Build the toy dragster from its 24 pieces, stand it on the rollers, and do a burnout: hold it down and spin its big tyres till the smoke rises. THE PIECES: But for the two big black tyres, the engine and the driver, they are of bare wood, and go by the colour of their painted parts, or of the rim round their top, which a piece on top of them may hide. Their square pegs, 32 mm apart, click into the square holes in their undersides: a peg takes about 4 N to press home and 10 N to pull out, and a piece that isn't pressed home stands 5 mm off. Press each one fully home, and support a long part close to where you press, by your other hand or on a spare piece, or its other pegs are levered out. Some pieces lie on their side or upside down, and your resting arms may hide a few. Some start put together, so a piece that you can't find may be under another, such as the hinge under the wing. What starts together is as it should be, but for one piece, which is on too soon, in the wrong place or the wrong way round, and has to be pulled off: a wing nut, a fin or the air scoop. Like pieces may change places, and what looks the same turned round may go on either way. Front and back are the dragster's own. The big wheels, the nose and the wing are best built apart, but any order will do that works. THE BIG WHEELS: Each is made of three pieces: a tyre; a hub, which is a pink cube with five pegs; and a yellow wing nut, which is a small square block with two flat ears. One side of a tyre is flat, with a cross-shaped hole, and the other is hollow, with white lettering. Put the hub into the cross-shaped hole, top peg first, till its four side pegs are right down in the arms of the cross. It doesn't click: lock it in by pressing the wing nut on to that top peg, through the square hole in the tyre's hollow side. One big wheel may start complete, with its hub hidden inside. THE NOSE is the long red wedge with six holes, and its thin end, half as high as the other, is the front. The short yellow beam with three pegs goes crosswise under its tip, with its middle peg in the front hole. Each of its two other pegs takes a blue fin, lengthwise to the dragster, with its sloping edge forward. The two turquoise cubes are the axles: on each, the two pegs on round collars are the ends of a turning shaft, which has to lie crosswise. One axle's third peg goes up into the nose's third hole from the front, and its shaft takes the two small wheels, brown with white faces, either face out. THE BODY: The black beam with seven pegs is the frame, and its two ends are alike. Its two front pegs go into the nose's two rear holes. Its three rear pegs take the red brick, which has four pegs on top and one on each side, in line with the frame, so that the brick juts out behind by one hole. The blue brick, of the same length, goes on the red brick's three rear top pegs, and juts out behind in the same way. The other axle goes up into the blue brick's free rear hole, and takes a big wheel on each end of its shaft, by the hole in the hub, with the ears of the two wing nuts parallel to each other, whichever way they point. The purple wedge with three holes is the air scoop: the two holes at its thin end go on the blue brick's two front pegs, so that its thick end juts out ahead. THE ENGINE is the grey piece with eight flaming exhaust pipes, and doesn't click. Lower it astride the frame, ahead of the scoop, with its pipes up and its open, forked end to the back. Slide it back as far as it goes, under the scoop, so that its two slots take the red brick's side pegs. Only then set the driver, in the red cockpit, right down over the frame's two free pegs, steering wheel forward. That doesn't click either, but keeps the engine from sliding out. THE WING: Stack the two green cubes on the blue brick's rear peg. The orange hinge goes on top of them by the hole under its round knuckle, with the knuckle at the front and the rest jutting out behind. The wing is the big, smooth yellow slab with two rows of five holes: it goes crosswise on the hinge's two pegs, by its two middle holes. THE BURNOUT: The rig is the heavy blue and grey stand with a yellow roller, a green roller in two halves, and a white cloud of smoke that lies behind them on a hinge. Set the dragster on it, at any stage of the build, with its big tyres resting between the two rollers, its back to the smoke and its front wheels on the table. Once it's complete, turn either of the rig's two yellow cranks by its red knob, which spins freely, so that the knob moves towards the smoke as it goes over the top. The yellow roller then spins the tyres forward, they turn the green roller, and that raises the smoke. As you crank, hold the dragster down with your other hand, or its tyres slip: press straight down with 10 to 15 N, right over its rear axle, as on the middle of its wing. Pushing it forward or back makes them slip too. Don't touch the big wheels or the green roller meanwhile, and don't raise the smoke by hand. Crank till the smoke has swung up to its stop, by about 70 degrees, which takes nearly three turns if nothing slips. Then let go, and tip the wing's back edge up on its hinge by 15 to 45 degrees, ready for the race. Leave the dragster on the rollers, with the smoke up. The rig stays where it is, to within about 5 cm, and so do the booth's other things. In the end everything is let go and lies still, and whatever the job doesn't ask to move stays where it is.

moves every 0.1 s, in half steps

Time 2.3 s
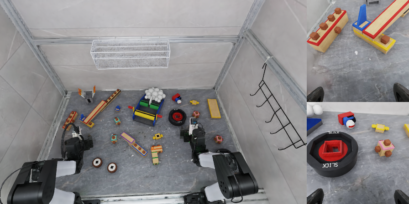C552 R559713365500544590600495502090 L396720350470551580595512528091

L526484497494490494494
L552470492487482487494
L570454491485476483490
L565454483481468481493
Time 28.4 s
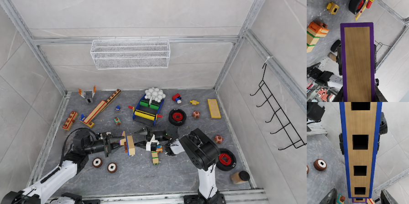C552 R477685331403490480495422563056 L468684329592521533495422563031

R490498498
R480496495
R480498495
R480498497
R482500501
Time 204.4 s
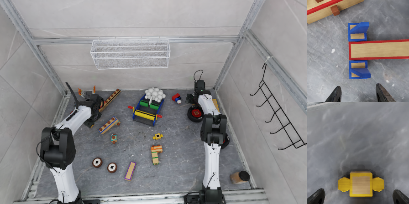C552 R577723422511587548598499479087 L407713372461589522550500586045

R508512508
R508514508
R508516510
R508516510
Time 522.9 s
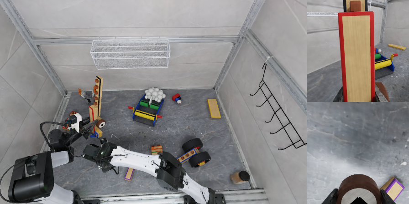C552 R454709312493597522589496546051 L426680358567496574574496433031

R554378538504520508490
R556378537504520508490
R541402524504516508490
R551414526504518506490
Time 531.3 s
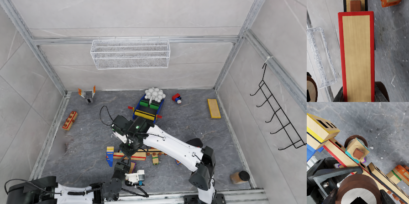C552 R475682316476597505563511577051 L473698317529516594480597489031

R486490493502498510490 L504482504500498490490
R486482493503498512490 L504484504500498490490
R490482494502498510490 L504484504500498490490
R490476494502498510490 L504484504500498490490
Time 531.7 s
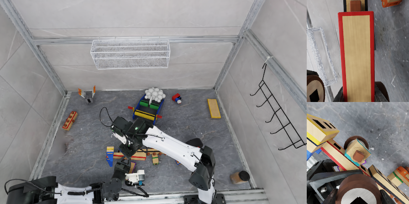C552 R475684316476597505563511577051 L473698317529516594480597489031

R490472494502498510490 L504484504500498490490
R490472492502498510490 L504484504500498490490
R490472492502498510490 L502486504500498492490
R490472494502498510490 L500490504500498494490
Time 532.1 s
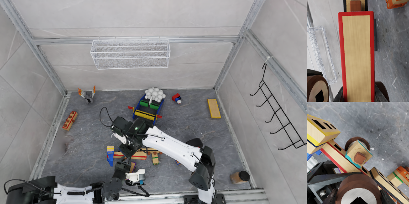C552 R475684316476597505563511577051 L474697317529515595483598490031

R490472494502498510490 L498496502
R490472494502498510490
R490472494502498510490
R490472494502498510490
R492472494504498510490
R492472496504498510490
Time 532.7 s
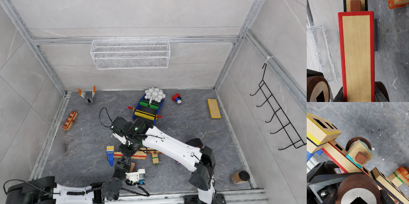C552 R474684316475597505562512577051 L474696318529515595484598490031

R494474498504500510490
R496478498502500508490
R496480498502500506490
R498482498
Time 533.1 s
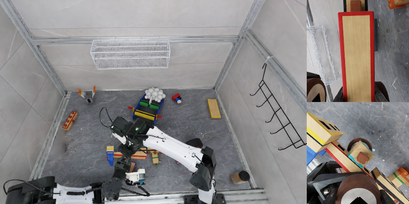C552 R474683316474596506562512578051 L474696318529515595484598489031

R498482498
R498482498
R498482498
R498482498502500506490
R498484498
R498486498
R498492500
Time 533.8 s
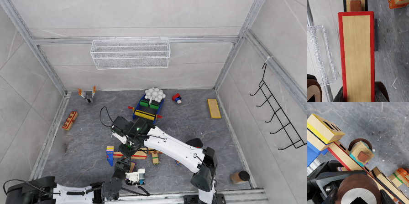C552 R474681315473596507562512578051 L474696318529515595485598489031

R498494500
R498494500
R496494500
R496494500
R498494500
R498494500
R498496500
R498494500
R498494500
R498494500
R489500514500494504490
R483504527500488508490
R479504531502484510490
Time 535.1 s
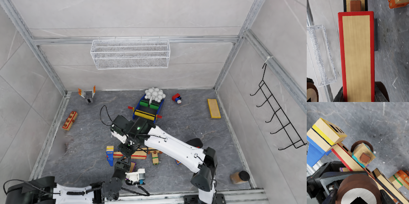C552 R473680316470595507559513580051 L474696318528515595485598489031

R477512529502482508490
R475520525500478506490
R471522521500476506490
R473526521500478504490
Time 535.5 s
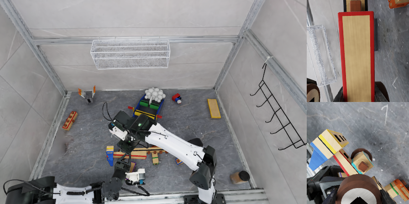C552 R470679319465593505551515585051 L474696318528515595485598489031

R475526519500480504490
R477524519500482504490
R479524519498484504490
R481528517498488502490
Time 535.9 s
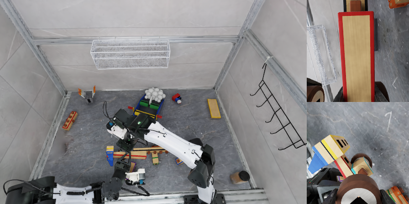C552 R469679321462592503544515589051 L474696318528515595485598489031

R483534513498492502490
R486534507
R490538506
R494544504494498496490
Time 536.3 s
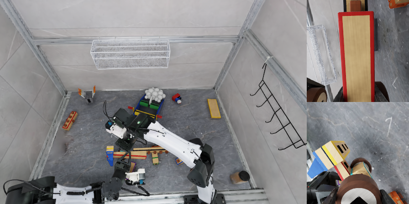C552 R467680322460592504542515590051 L474696318528515595485598489031

R496544502494498496490
R496542502494498496490
R498540502494498496490
R498536500494498496490
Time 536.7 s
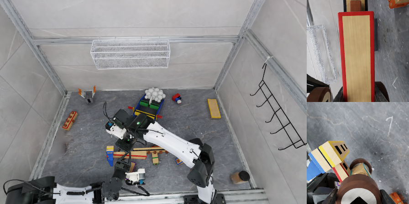C552 R467681322460592503542515590051 L474696318528515595485598489031

R498534502494498496490
R498532500494498496490
R500532500494498494490
R500532500494498494490
R500532502494498494490
R500532502494498494490
R500534502494498494490
R500532500494498494490
R500532500494498494490
R500532500494500494490
R500532502494500494490
R502532504494500494490
R502532506494500494490
R502532506494500494490
R502532504494500494490
R502532504494500494490
R502532504494500494490
R502532504494500494490
R502532504494500494490
R502532504494498494490
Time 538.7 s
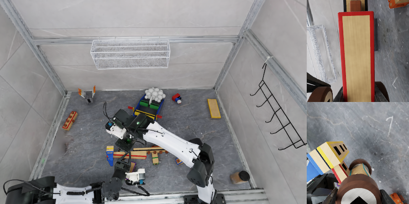C552 R466683322460592503542515590051 L474696318528515595485598489031

R502528502496498496490
R500518500
R500508498
hold
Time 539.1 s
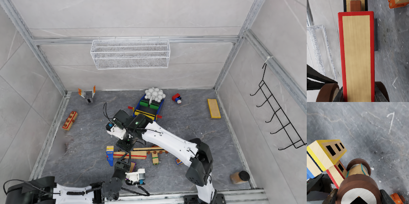C552 R467685323462592502542516590051 L474696318528515595485598489031

hold
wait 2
R500506500
R500506500
R500506500
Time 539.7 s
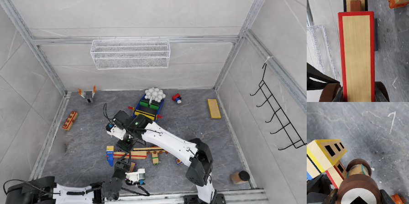C552 R467686322462593501541516590051 L474696318528515595485598489031

R498504500
R500506500 L502498500500500498490
R500508498500502498490 L502494500
R502510496 L504490502502500496490
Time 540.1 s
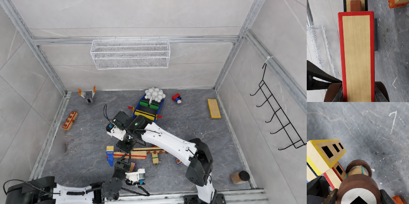C552 R466688322462592501541516590051 L474696318528515595484598489031

R504512496498502496490 L504486502502500494490
R508516496498502494490 L506482502504500492490
R510518494496502492490 L508476502505500488490
R510520492496502492490 L508474502505500488490
R510522492496502490490 L508472502507500488490
R510522492496502490490 L508472502507500488490
R512522493496502490490 L508472502507500488490
R510516496498502492490 L508478502504500490490
R508510498498502494490 L506484502504500492490
R506504500500502496490 L504490500502500494490
R506504498 L504490500
R504500498502502498490 L502494500502500496490
R502496500 L502500500500500498490
R502496502
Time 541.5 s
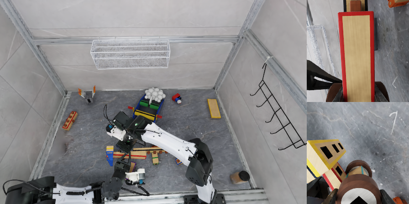C552 R466688322462592501541516590051 L473697318528515595484598489031

R502496502
R502496500
R502496500
R502496502
R504496502
R504496502
R502496500
hold
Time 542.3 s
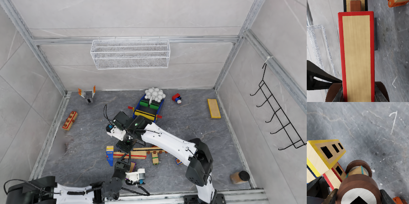C552 R466688322462592501541516590051 L473697318528515595484598489031

R502496500
R502496500
R502496500
R502496502
R504496502
R508518494496500494490 L506480502504500492490
R513540487493500488490 L510462502507500484490
R521556481489500479490 L512444505511500476490
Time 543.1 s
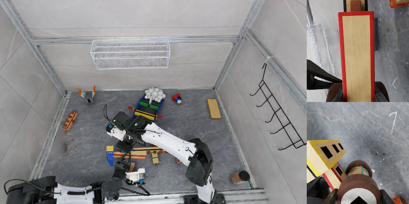C552 R466688322462592501541516590051 L474696318528514595485598490031

R529572475485498473490 L514426507513498471490
R529576475485498473490 L514428507513498471490
R527578475485500473490 L512434505511498474490
R517556483491500484490 L508458504507498482490
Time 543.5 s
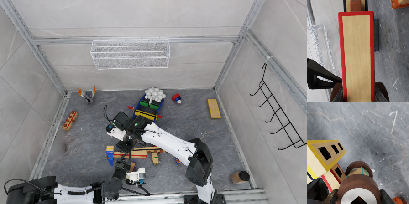C552 R466689322462593501541516590051 L474696318528514595486598490031

R510536490494500490490 L504476504504498490490
R506526492496500494490 L502484502502498494490
R502512496498500498490 L500496502500498498490
R498504500500500502490 L496504500498500502490
R496496502502500504490 L494512500498498506490
R494490504504500506490 L492518498496500508490
R492484506504500508490 L492524498496500510490
R490482506506500508490 L490526498495500512490
R490482506506500508490 L492526498495500512490
R490482504506500508490 L492526498495500512490
R492488504504500506490 L494520498496500508490
R494494502502500504490 L494514498498500506490
R496500500 L496510498498500504490
R496500500502500502490 L496508498
L496508500
L496508500
L496508500
L498508498
L496508498
L496508500
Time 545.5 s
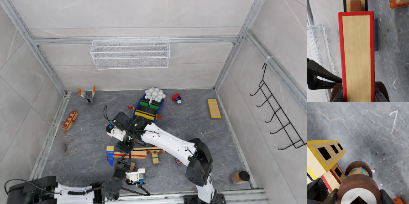C552 R466690322462592501541516590051 L474696318528514595485598490031

L496508500
L498506500
L498504500
L498504500
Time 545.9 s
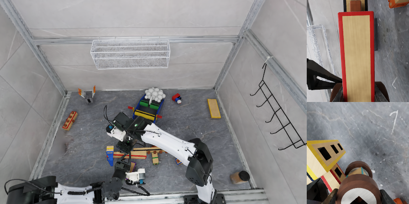C552 R466690322462592501541516590051 L474697318528515595485598489031

L498504500
L498504500
L498504498
L498504498
L500504498
L498504500
L500504500
R500496502500500502516 L500504498
R500498502500500502516 L500504498
R500498500500500502514 L500504498
